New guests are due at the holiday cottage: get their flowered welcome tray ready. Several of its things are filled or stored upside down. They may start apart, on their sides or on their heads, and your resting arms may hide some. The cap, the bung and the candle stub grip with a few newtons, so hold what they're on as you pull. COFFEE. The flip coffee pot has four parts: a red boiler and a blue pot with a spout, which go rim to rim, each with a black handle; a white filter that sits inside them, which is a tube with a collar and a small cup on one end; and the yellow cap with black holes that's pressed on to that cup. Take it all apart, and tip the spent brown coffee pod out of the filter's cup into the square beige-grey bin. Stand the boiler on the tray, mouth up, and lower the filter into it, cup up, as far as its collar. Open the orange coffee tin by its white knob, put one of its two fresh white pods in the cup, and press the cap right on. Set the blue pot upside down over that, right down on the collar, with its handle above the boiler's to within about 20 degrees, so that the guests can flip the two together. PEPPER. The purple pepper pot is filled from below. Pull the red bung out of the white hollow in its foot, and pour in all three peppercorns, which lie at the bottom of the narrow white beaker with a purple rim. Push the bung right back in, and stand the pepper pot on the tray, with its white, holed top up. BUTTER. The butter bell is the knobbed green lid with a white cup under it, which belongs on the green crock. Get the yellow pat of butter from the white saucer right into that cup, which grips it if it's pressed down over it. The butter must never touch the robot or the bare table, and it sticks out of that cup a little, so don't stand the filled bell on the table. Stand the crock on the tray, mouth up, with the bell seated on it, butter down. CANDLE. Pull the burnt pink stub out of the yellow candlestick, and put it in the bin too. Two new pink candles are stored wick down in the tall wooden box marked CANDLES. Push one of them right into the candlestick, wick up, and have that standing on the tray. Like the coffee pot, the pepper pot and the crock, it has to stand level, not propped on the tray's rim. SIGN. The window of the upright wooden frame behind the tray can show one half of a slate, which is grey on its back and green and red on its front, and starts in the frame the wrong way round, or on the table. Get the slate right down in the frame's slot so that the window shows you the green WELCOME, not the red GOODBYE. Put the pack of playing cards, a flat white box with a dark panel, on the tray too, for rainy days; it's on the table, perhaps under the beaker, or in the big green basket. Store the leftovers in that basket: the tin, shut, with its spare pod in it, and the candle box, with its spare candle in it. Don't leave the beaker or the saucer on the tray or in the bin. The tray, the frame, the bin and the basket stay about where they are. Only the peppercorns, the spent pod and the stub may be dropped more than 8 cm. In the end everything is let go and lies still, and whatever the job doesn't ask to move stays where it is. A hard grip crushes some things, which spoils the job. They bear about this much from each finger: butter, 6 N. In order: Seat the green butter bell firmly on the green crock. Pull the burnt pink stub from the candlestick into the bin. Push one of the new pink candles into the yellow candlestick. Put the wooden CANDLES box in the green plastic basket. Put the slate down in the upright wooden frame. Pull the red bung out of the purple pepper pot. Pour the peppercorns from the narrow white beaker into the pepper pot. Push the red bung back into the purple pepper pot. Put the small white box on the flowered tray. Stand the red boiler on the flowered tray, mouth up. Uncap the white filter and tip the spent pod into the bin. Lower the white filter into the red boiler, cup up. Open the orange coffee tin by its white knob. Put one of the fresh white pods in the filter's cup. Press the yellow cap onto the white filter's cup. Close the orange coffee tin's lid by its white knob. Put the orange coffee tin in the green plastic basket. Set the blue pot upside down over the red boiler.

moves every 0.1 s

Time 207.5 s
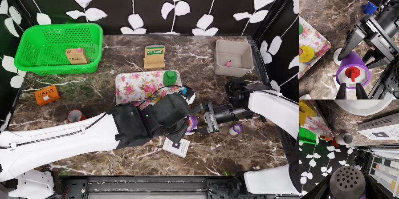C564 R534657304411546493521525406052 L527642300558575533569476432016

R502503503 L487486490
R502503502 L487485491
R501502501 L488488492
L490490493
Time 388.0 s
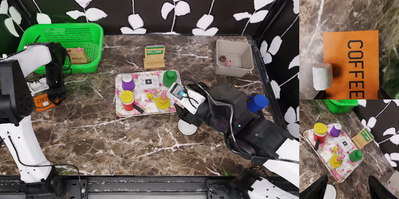C564 R526632319457555571556455569065 L401680340466592479456504590062

L501477505504500500490
L501480505504500500490
L502486503
L502496500
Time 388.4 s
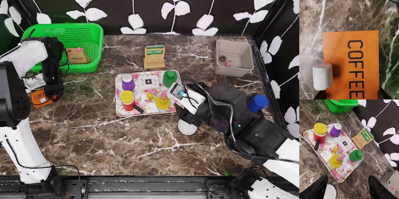C564 R526632319457555571556455569065 L401674342466592483456500590062

L501502498
L501503499
L501503500
L501503500
L500503500
L500503500
L500503500
L500503500
L500503500
L500503500
L500495500500503500490
L501487499500506500490
L501475500500512500490
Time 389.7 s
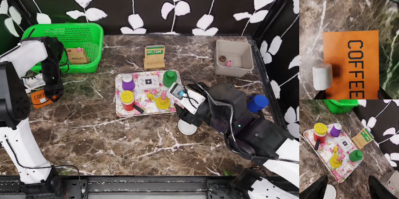C564 R526632319457555571556455569065 L401674341466592483457501590062

L501463502500518500490
L501453505501523500490
L500449508501526501490
L498452511501528502490
